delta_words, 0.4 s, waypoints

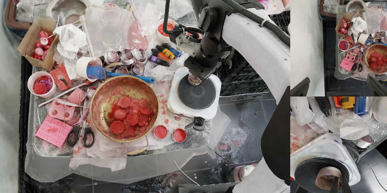R 180 605 258, 4 100 -4, 70 0 72, 4. L -282 361 144, -2 88 47, 100 -2 9, 92. Camera 678, 5 95 30, 100 -5 0

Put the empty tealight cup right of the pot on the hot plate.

R near 2 tipnear 1 cw 1 close 2 L right 0 tipaway 0
